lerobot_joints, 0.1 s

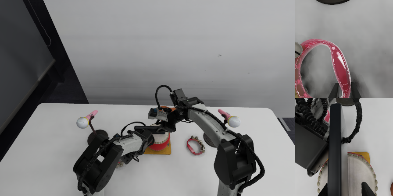R joints 21 111 96 -58 -37 -63, 362 1 171, 0 64 -76, 100 0 0, 41. L joints -32 107 57 -48 -32 -87, 276 184 17, 18 52 -84, 81 -56 -17, 16. Camera -50 38 840, 67 2 -74, 3 -100 0
{"right_j1.pos": 21.3, "right_j2.pos": 110.9, "right_j3.pos": 96.3, "right_j4.pos": -58.3, "right_j5.pos": -36.7, "right_j6.pos": -63.1, "right_grip.pos": 43, "left_j1.pos": -31.6, "left_j2.pos": 107.0, "left_j3.pos": 57.1, "left_j4.pos": -48.5, "left_j5.pos": -32.1, "left_j6.pos": -86.7, "left_grip.pos": 17}

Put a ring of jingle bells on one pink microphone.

{"right_j1.pos": 19.6, "right_j2.pos": 110.3, "right_j3.pos": 99.2, "right_j4.pos": -63.4, "right_j5.pos": -38.2, "right_j6.pos": -65.4, "right_grip.pos": 45, "left_j1.pos": -31.7, "left_j2.pos": 103.7, "left_j3.pos": 58.9, "left_j4.pos": -53.2, "left_j5.pos": -32.2, "left_j6.pos": -86.4, "left_grip.pos": 0}
